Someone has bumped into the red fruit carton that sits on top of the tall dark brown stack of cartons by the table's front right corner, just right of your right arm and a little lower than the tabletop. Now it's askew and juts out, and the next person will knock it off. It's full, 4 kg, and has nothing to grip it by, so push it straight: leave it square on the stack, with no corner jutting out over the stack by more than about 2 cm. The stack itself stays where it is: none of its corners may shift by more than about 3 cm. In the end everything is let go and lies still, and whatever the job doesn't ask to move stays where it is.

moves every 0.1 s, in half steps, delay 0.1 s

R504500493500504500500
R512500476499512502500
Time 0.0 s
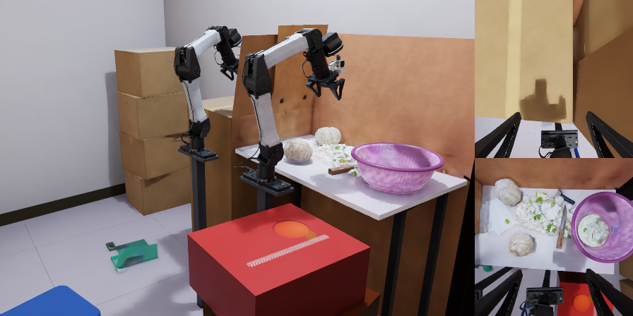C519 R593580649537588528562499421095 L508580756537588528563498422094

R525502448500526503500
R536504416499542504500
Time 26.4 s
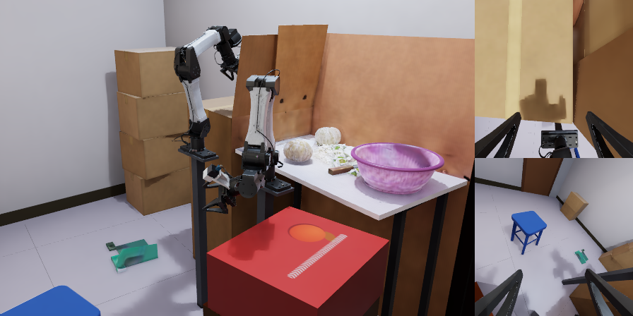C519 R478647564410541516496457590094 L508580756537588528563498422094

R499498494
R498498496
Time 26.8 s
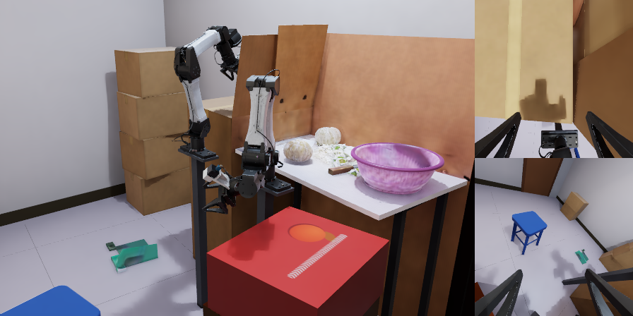C519 R478647563410541516496457590094 L508580756537588528563498422094

hold
hold
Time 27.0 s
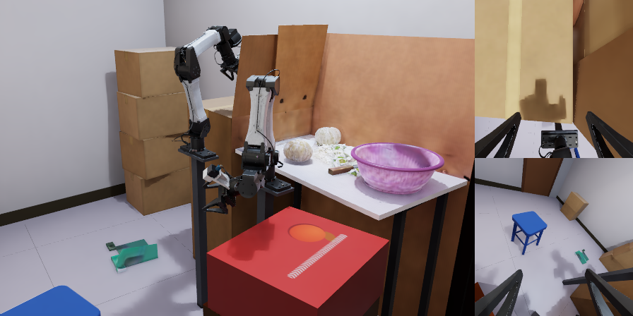C519 R478647563410541516496457590094 L508580756537588528563498422094

hold
hold
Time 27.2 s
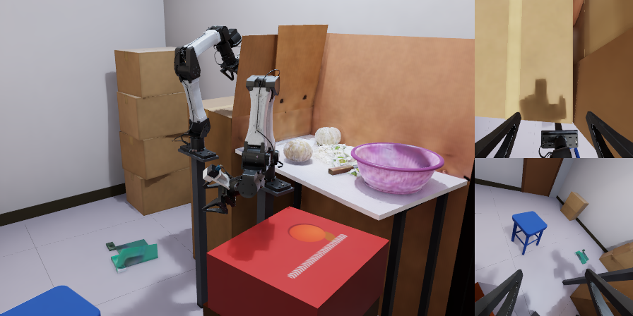C519 R478647563410541516496457590094 L508580756537588528563498422094

hold
hold
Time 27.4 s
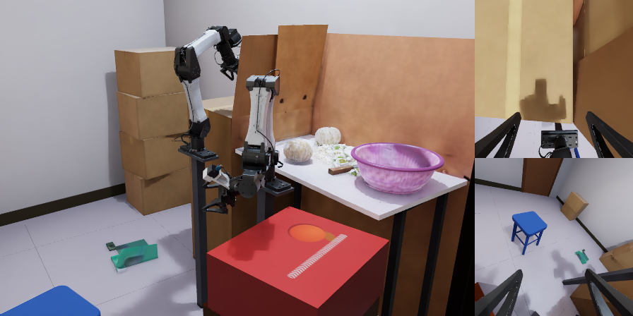C519 R478647563410541516496457590094 L508580756537588528563498422094

hold
hold
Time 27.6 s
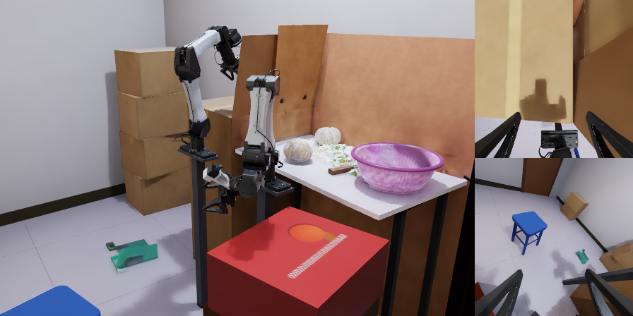C519 R478647563410541516496457590094 L508580756537588528563498422094

done
